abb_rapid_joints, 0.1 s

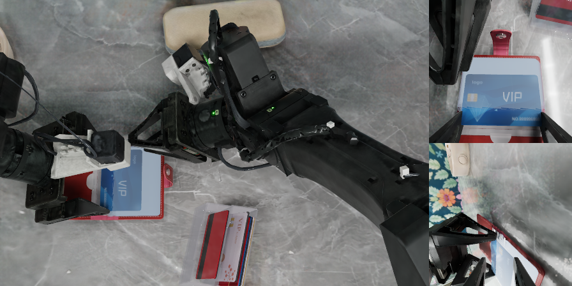R joints 30 136 96 -8 -46 48, 427 77 38, 3 85 -53, 0 -53 -85, 32. L joints -9 122 81 -43 39 80, 383 140 24, -2 -63 -78, -100 3 0, 85. Camera 156 1 752, 34 -2 -94, -6 -100 0
T_ROB_R: MoveAbsJ [30.3,136.2,96.1,-8.3,-45.9,48.1], vmax, fine, tool0;
T_ROB_R: g_MoveTo 32.4;
T_ROB_L: MoveAbsJ [-8.8,121.8,81.0,-43.0,38.6,80.5], vmax, fine, tool0;
T_ROB_L: g_MoveTo 84.8;

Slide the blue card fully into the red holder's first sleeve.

T_ROB_R: MoveAbsJ [30.6,135.9,98.7,-14.3,-44.4,48.1], vmax, fine, tool0;
T_ROB_R: g_MoveTo 31.9;
T_ROB_L: MoveAbsJ [-10.5,121.6,82.0,-43.6,32.2,79.3], vmax, fine, tool0;
T_ROB_L: g_MoveTo 79.7;
